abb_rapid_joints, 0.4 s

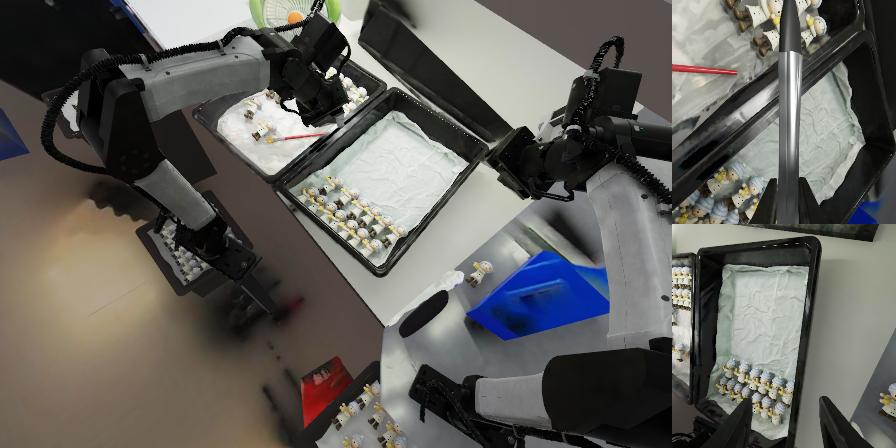R joints 19 93 93 -60 -16 30, 358 -136 243, 36 42 -83, -3 -89 -45, 48. L joints -17 86 71 -44 1 -65, 362 199 178, 49 -16 -85, 62 -62 48, 15. Camera -84 -76 715, 37 23 -90, 53 -85 0
T_ROB_R: MoveAbsJ [19.1,92.7,92.9,-60.2,-15.8,30.2], vmax, fine, tool0;
T_ROB_R: g_MoveTo 47.8;
T_ROB_L: MoveAbsJ [-16.9,86.0,71.5,-44.2,0.9,-65.2], vmax, fine, tool0;
T_ROB_L: g_MoveTo 15.1;

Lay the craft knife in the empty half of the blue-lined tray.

T_ROB_R: MoveAbsJ [26.8,106.1,95.7,-41.0,-25.0,43.7], vmax, fine, tool0;
T_ROB_R: g_MoveTo 41.9;
T_ROB_L: MoveAbsJ [-21.4,89.8,69.9,-30.3,23.9,-45.7], vmax, fine, tool0;
T_ROB_L: g_MoveTo 9.6;
